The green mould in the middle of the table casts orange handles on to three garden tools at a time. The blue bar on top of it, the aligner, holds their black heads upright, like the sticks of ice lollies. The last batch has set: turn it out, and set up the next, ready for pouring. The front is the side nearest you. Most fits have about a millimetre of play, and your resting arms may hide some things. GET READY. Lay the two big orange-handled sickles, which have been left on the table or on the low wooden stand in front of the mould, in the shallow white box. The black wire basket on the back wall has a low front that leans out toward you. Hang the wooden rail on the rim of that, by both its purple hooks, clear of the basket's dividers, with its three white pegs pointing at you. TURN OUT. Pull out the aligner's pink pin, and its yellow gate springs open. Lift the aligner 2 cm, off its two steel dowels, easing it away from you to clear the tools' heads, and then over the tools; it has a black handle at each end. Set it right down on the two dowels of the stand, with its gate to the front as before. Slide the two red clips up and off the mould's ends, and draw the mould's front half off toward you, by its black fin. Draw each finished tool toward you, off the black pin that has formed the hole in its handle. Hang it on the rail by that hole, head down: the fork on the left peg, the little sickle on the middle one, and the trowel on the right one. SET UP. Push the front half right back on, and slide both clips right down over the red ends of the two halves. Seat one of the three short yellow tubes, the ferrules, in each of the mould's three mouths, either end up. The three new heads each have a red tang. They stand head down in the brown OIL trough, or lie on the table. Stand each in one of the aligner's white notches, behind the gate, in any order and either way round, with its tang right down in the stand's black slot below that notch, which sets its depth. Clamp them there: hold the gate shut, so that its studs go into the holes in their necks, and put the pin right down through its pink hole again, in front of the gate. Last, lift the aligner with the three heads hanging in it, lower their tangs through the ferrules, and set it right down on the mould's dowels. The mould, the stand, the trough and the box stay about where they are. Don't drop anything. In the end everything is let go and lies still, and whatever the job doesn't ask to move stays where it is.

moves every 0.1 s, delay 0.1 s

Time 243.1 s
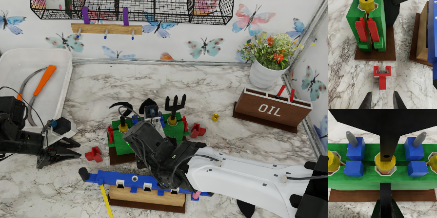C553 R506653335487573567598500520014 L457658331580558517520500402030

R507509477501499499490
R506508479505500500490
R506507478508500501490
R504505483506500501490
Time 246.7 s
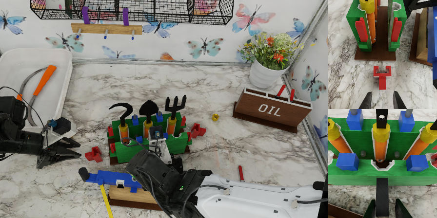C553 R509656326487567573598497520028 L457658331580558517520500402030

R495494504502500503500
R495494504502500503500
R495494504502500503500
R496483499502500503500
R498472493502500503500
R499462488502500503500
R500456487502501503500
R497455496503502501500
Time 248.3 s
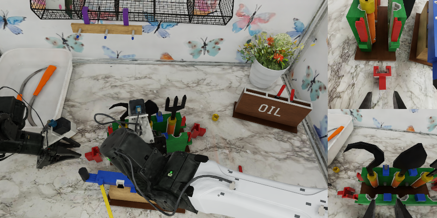C553 R496632331482555582598500521028 L457658331580558517520500402030

R484495518511502503500
R484500517510502502500
R485505515509502501500
R488505513508502500500
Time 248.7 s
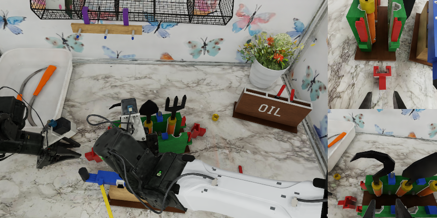C553 R492632335482549585598500521028 L457658331580558517520500402030

R490503511507502501500
R492503510507502501500
R493504510506502500500
R493507509505502500500
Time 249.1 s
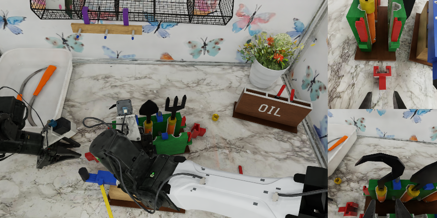C553 R489633337481545587598501521028 L457658331580558517520500402030

R494508508505502499500
R496506507504502499500
R498504506504502499500
R499503505503502499500
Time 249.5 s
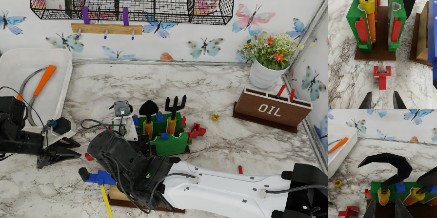C553 R487635338481543588598501520028 L457658331580558517520500402030

R500503504503502498500
R500505504502502498500
R500505504502501498500
R500505504502501498500
R500505504502501498500
R500505503502501498500
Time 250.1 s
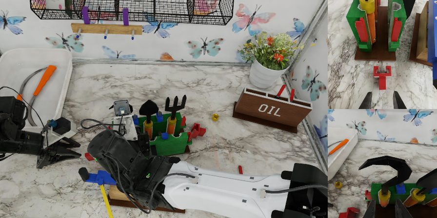C553 R487634338481542589598502520028 L457658331580558517520500402030

R500506503502502498500
R500506503502502498500
R500506503501502498500
R500506503
R500506504501501498500
R500506504501501498500
R500506504501501498500
R500506504
R500506504501501498500
R500506504
R500505503
R500503503
R501503503
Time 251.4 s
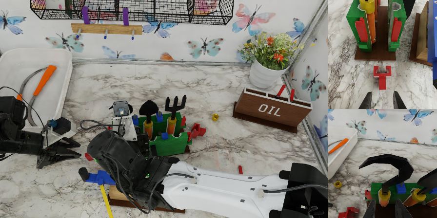C553 R487635338481542589598501520029 L457658331580558517520500402030

R501503503
R501503503
R501503503
R499507510
R498510514
R498511516502501499500
R498504514
R497498513503500502500
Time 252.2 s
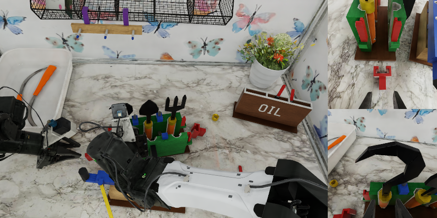C553 R487639340482542589598498520029 L457658331580558517520500402030

R496497512502500502500
R495499512
R495501513
R494500513
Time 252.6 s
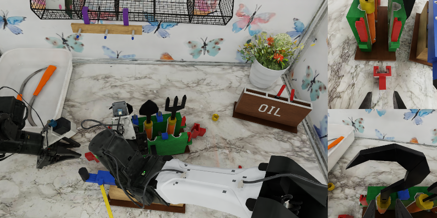C553 R487640343483541590598498519029 L457658331580558517520500402030

R494498513501499503500
R494496510501499503500
R494495507501498503500
R494494505501498503500
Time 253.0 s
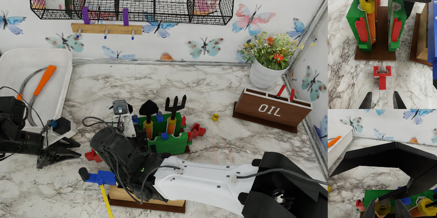C553 R487642345484541590598497519029 L457658331580558517520500402030

R494494505501498503500
R495495505
R495496504
R496496504
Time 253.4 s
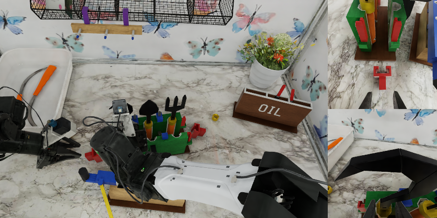C553 R486641345483540590598498519029 L457658331580558517520500402030

R496497504
R496497504
R496497504
R496497504
R496497504
R496497504
R497497503
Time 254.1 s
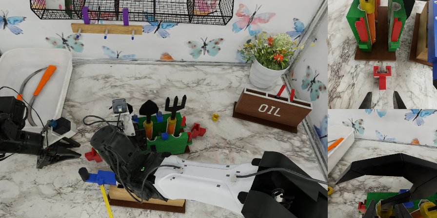C553 R486641346482540590598499520029 L457658331580558517520500402030

R498498501
hold
hold
hold
R500500500500500500471
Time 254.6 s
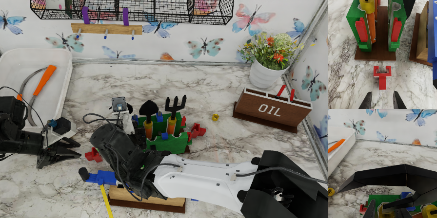C553 R485640346481540590598500520029 L457658331580558517520500402030

R500500500500500500471
R499499500500500500488
R499500499500500500489
R499500499500500500489
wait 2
R499500499498500500490
R499500499495500499490
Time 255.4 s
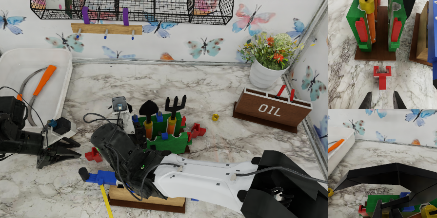C553 R486640346482540590598500520012 L457658331580558517520500402030

R500499495495500499490
R501499491496499500490
R502499489
R504499487
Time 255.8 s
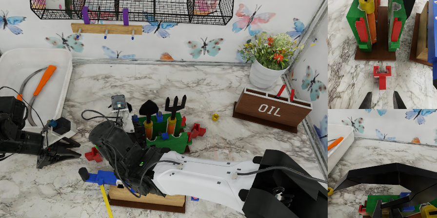C553 R485640347483542589598499520012 L457658331580558517520500402030

R505499484
R505498481
R505498482
R505498485
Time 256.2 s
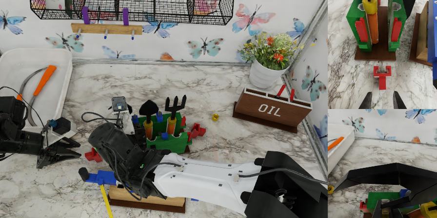C553 R486640345482543589598499520012 L457658331580558517520500402030

R505498488
R504497489
R504497490
R504497490
R504497490
R504497490
R504497490
R504497490
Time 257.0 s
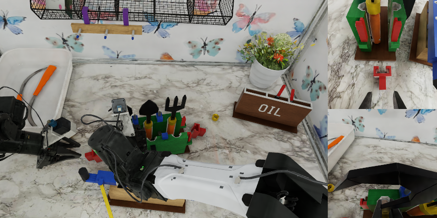C553 R486641344483543589598499520012 L457658331580558517520500402030

R503497492
R503496496
R502495501
R502495502
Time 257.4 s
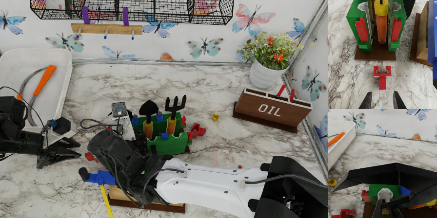C553 R486641341482545587598499521012 L457658331580558517520500402030

R502495502
R502495502
R501495502
R501494503
R501494503
R501494503
R501493503
R501494503
R501494503
R501494503
R501493503
R501494503
R501483503
R501472503
R501460503 L503491497498496497530
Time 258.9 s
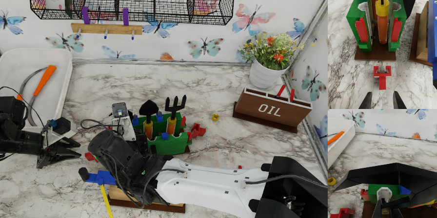C553 R487641341482546587598498521012 L457658331580558517520500402030

R499451504502501503490 L505481494496493493530
R499447504502501502490 L509467489493489489516
R501448503 L512455487491486485500
R502450502 L515449486489484482500
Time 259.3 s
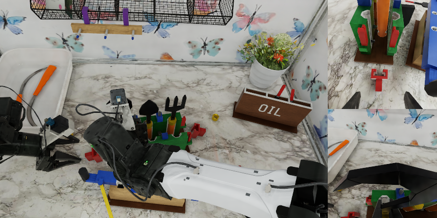C553 R486628341481544588598500521012 L457653330581555520527495404059

R504451501 L516448486487483481500
R504453501 L516450486486483480500
R505456501 L517450486486483480500
R506465501500502502490 L517451487486483480500
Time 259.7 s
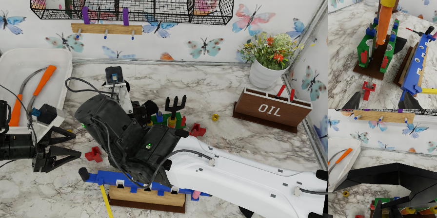C553 R485613341481544588598501521012 L461638325584544531542482411059

R508473500499502504490 L516452488486484481500
R508483501499502504490 L511464494489488485500
R509486502498503511490 L510466496489487485500
R511486503497504519490 L510466495488485485500
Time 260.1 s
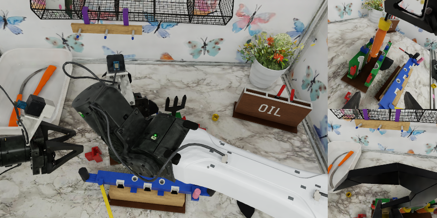C553 R487607340481545587598503520012 L465624321586532539549465420059

R509487503498504517490 L508474496490487489500
R512488505498505520490 L507470499492485488500
R510490506497505523490 L506471503490482487500
R512493506496506526490 L508471503488480485500
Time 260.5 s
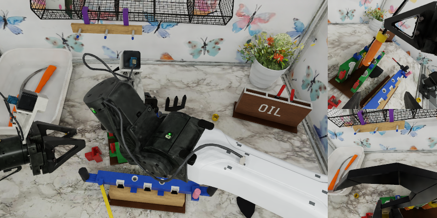C553 R490605340477545586597518517012 L468615318586526545552451430059

R512490507496506529490 L508468504489478483500
R511487507497506531490 L506471508489476482500
R510486506497506532490 L505475512488475482500
R509486506497506532490 L504477515488475481500
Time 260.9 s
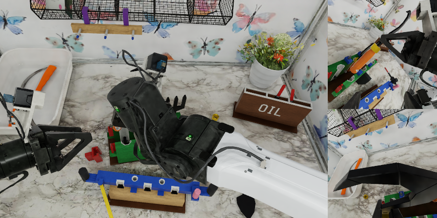C553 R495606340472545585591541509012 L473607316582520554553436444059

R509486506497506532490 L502478517489474481500
R509486506498506532490 L501477518490473481500
R509486507498506532490 L500475518491473480500
R509485507498506532490 L499474519492472479500
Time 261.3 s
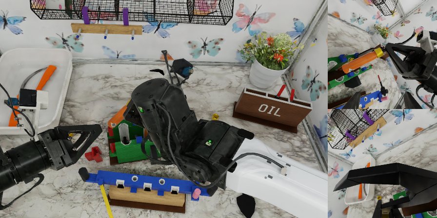C553 R499605340466542584577564499012 L478605317574519564551421465059

R509484507498506532490 L498471520493472479500
R510483506498506532490 L498470522494472478500
R510483506498505532490 L497470523494472478500
R510483506498505532490 L497472522494472478500
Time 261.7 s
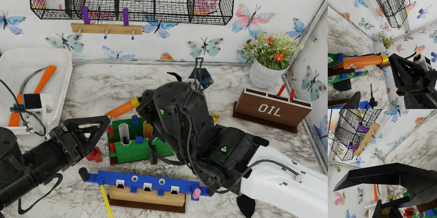C553 R503605340461537584557582491012 L481603320563519575545412485059

R510483507498505532490 L497473521494472477500
R510484506498506532490 L498475521494472477500
R511484506498506532490 L497477521494472477500
R510483506498505530490 L496479520494473478500
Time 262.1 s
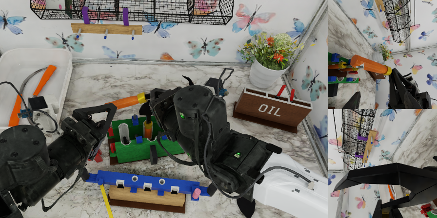C553 R507604341457531585532593482012 L485601325550520585532405503059

R510483506499505527490 L495480517495476479500
R508483506500504524490 L494482514496479482500
R505485505501502518490 L494486512496481484500
R502487505502501512490 L496489510496482486500
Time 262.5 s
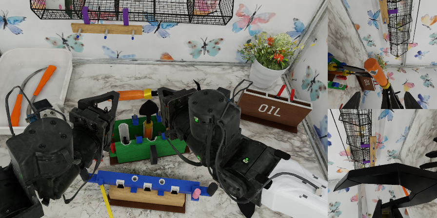C553 R510603341456525586509597476012 L486599329537520591516402515059

R500487505503501507490 L497491510496483487500
R500489505504501505490 L497492508496485489500
R501490505504501504490 L495492506498488491500
R501490505504501503490 L494492503500491494500
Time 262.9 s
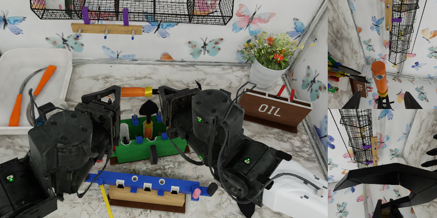C553 R510602341455523586503597475012 L487598331528522593504403522059

R501491504503501502490 L494492502501493496500
R501492504503501502490 L495492501502494497500
R501491504503501502490 L496491501502495498500
R502491505504501502490 L496491501503495498500
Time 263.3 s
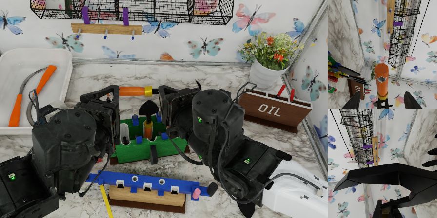C553 R510602341455523586503597475012 L487599332526523594501403524059

R502492505504501502490 L496491501503495498500
R502492505503501502490 L497491501503495498500
R501492504503500502490 L497491501503496498500
R501492504503500502490 L497491501503496498500
R501492504503500502490 L497491501503496498500
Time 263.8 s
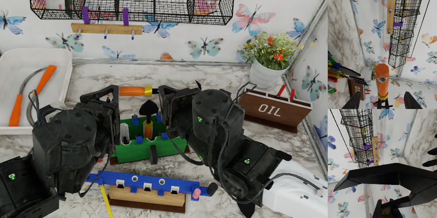C553 R510602341455523586503597475012 L486599332526523594501403524059

R501491505504501502490 L497491501503496498500
R502492505504501502490 L497491501503496498500
R502492504503501501490 L497491501503496498500
R502494504503501501490 L497491501503496498500
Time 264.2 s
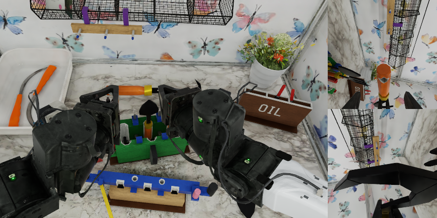C553 R510601341454522586502597476012 L486599332525523594501403523059

R501494504 L498492501502497498500
R501494504 L499493501502498498500
R502494504 L500494501
R502494504 L500496501
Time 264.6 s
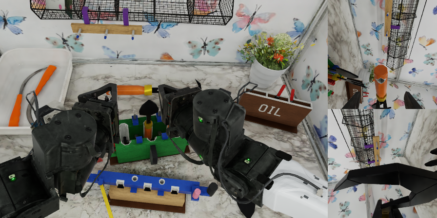C553 R510601341454522586502597476012 L485597332523521595500402522059

R501494504 L500496501
R501494504 L501496501
R502494504 L501496501
R502494504 L501496501
R501494504 L501496501
R502495504 L500496501
R502494504 L500497500
R502494504 L500498500
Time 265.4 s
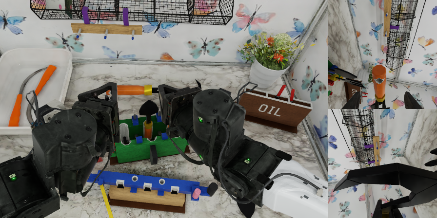C553 R510601341454522586502597476012 L486597332523521595499402521059

R502494504
R501494504
R501494504 L501502506
R501495503 L502504512499500499500
R501496503 L502504511
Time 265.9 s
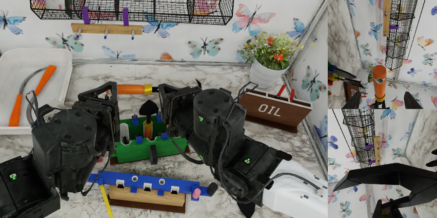C553 R510601341454521586501597477012 L486597333522520595499402521059

R501496503 L502504513
R501496503 L502502512
R501497503 L502502513499501498500
R501497503 L502502509
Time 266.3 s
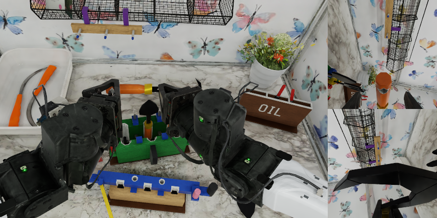C553 R510600341454521586501597477012 L486599336521521595499402522059

R501497503 L503501508
R501497503 L503502508
R501497503 L502502510
R501497503 L502503510
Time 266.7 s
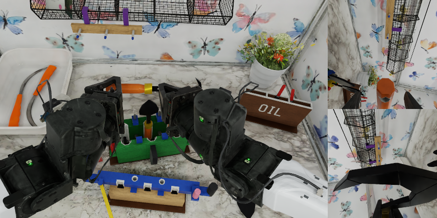C553 R510600342454520587501597477012 L487600339521522595498403523059

R501498502 L502502508499502499500
L502500506
L501499503
L501500502
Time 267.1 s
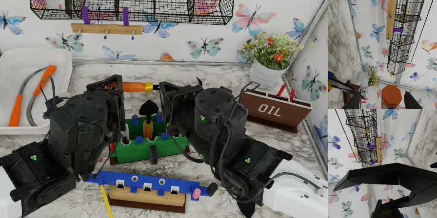C553 R510599342454520587500598478012 L487600340521522595498403523059

L501501502
L500501502
L500501502
L500501502
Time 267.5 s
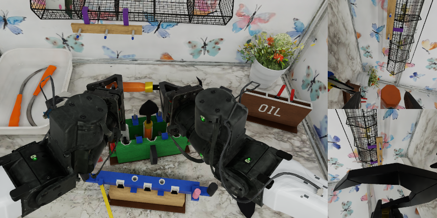C553 R510599342454519587501598478012 L487600341521522595498403523059

L500501502
L500501502
L500501502
L500501502
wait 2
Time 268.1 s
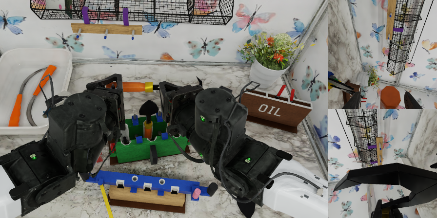C553 R510599342455519587501598479012 L487600341522522595498403523059

hold
hold
L500497503501500501500
L501493505502500501500
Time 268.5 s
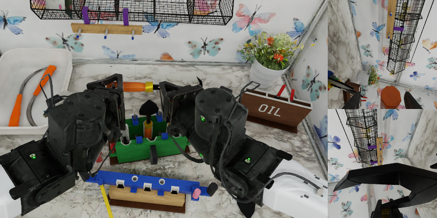C553 R510599342455519587501598479012 L487600341523523595498403524059

L501493504
L501493502
L500496500
L500497500
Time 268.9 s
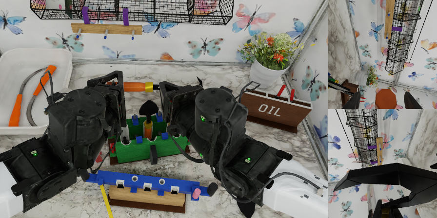C553 R510599342455519587501598479012 L488599342523522595497403523059

L500497500
L500498500
L500498500
L500498500
L500498500
L500498500
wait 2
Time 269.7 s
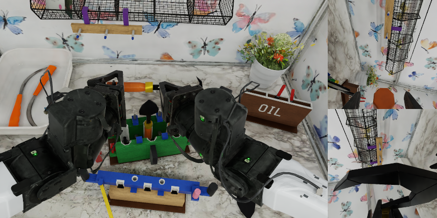C553 R510600342455520587501598478012 L488599342523521595498403522059

hold
hold
hold
hold
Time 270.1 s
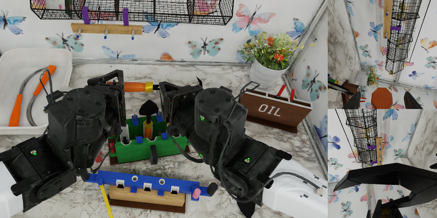C553 R510600342455520587501598478012 L488599342523521595499402522059

L499500500500500500460
L499500500500500500460
L499500500500500500460
L499500500500500500480
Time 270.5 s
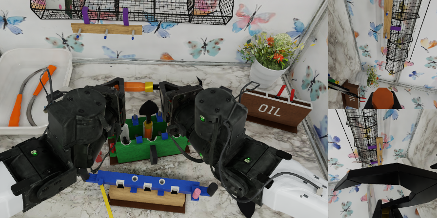C553 R510599342455519587501598479012 L488599342523521595499402522021

L499500500500500500481
L499500500500500500481
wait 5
R500500500500500500521
R500500500500500500521
R500501500500500500517
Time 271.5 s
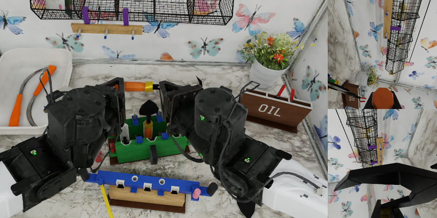C553 R510599342455519587500598479022 L487599342523521595499402522021

R500503500
R500504499 L501500498
R500505499 L501500498
R500505499 L501500498
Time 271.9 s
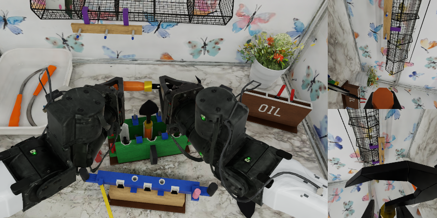C553 R510598342455518587500598480031 L487599343523521595499402522021

R500505499 L501500498
R505504491 L501500498
R508502483
R513500474
R517503468497500498500
R511510476498499493500 L498498507500500505490
R505520486498499488500 L497494514501501509490
